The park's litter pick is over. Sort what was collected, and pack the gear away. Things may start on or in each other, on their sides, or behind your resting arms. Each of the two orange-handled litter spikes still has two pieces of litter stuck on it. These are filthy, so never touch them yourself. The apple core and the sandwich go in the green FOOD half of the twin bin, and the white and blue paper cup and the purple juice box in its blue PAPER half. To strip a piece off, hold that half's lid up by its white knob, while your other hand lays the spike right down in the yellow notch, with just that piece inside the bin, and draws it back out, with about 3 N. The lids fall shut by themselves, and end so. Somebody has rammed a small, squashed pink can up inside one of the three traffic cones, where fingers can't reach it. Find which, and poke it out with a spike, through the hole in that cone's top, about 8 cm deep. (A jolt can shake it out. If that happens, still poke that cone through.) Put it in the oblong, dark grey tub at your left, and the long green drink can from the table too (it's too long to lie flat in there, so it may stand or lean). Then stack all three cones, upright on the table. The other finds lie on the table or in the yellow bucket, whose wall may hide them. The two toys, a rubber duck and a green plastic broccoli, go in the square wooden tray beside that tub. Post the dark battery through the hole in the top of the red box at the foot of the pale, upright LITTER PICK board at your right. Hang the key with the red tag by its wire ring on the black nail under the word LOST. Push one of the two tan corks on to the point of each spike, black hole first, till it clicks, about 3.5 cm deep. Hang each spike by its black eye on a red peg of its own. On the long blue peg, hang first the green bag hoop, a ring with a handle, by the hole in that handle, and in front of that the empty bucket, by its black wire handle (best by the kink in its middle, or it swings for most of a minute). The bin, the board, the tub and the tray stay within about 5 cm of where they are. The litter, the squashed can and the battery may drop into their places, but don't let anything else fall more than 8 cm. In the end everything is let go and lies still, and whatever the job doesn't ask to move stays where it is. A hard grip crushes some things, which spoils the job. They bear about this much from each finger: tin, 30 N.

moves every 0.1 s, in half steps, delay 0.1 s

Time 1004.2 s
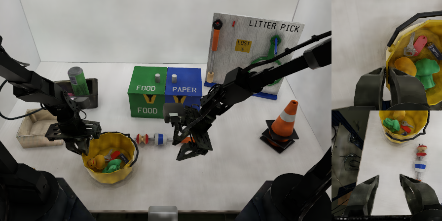C544 R511643359450586490484502599047 L441655362514599495401514507003

L527494521504536499497
L528496520504536499497
L528496520504534499497
L530494519504534499497
L530494519504534499497
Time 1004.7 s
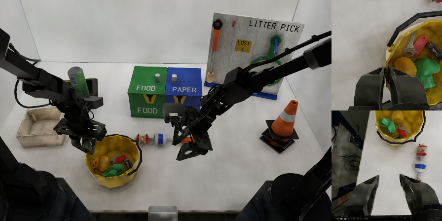C544 R511643359450586490484502599047 L445655363513599492406515530003

L530494521506536497497
L530498519503536497497
L528500520503532497497
L524504519506522497497
L517508514506512497497
